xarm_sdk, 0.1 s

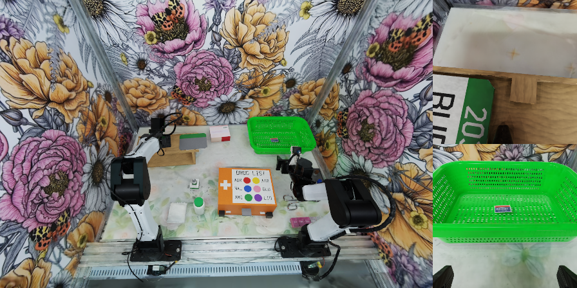R 390 -317 117, 95 -6 -31, -5 -100 3, 95. L 494 344 139, 62 21 -76, 18 -98 -12, 0. Camera -155 65 881, 65 -2 -76, -2 -100 0
right.set_servo_cartesian([390.3, -317.3, 116.8, 174.4, -71.6, 2.3])
right.set_gripper_position(850)
left.set_servo_cartesian([494.3, 344.4, 139.0, -171.0, -40.0, 4.8])
left.set_gripper_position(0)

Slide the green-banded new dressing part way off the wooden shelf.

right.set_servo_cartesian([390.4, -317.2, 117.0, 174.3, -71.6, 2.3])
left.set_servo_cartesian([483.7, 379.3, 137.0, -168.1, -39.1, 3.9])
